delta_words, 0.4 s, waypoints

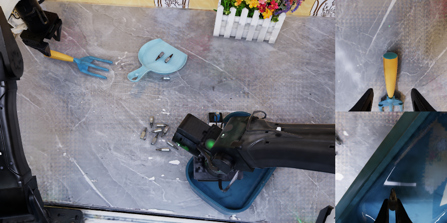R 103 689 266, 1 97 24, 100 -1 0, 10. L -348 666 645, 4 99 11, 32 -11 94, 55. Camera 726, -1 85 53, 100 1 0

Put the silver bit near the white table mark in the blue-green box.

R right 3 away 1 tipaway 1 close 10 L left 1 tipaway 0 open 1
